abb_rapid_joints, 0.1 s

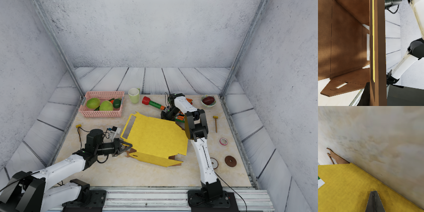R joints 16 148 127 -76 -39 15, 423 -74 36, -26 57 -78, -11 -82 -56, 0. L joints -19 64 18 14 48 -54, 220 94 141, 29 -89 -35, -8 -38 92, 2. Camera -145 -56 875, 66 0 -75, 0 -100 1
T_ROB_R: MoveAbsJ [16.1,148.2,127.3,-76.3,-38.7,15.1], vmax, fine, tool0;
T_ROB_R: g_MoveTo 0.0;
T_ROB_L: MoveAbsJ [-19.3,63.8,18.4,13.9,48.2,-53.9], vmax, fine, tool0;
T_ROB_L: g_MoveTo 2.3;

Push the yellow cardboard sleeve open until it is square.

T_ROB_R: MoveAbsJ [16.4,149.0,127.0,-76.5,-38.6,14.9], vmax, fine, tool0;
T_ROB_L: MoveAbsJ [-19.6,63.2,18.2,13.8,46.7,-54.4], vmax, fine, tool0;
T_ROB_L: g_MoveTo 0.0;
